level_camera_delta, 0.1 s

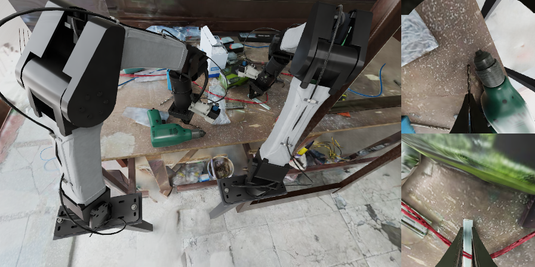R 271 511 517, -13 99 8, 68 3 73, 15. L -3 486 347, 12 99 -10, -33 -6 -94, 4. Camera 525, 8 85 52, 100 -9 0

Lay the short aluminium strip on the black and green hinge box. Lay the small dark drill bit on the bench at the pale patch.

R488495519502490500485 L495460503505482497496
